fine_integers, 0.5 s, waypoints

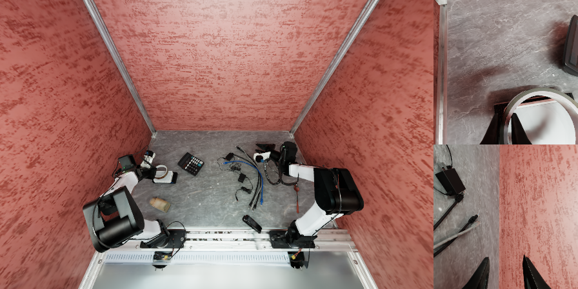R 452 -201 158, 71 65 -27, 36 -1 93, 35. L 334 427 95, 64 -8 -77, -16 -99 -3, 12. Camera -54 59 800, 64 -1 -77, 0 -100 1
45191,-20051,15790,11663,19393,16512,3504,33430,42662,9468,29199,-2573,10627,1172

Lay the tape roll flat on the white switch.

45188,-20090,15709,11697,19391,16491,3614,32591,41827,7734,28902,-2590,10214,0
